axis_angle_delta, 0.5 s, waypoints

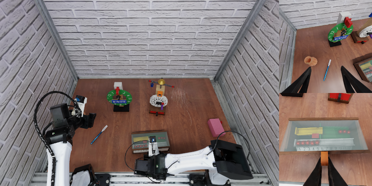R 132 -14 66, 64 6 -77, 9 -100 0, 14. L 272 319 239, 76 -17 -63, -21 -98 2, 72. Camera -108 50 896, 62 0 -79, 0 -100 0

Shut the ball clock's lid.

right position: 0.0 -0.3 -0.7; rotation: -0.87 -0.40 0.29 0.8; gripper: 3.4
left position: 0.0 0.0 0.0; gripper: 7.2
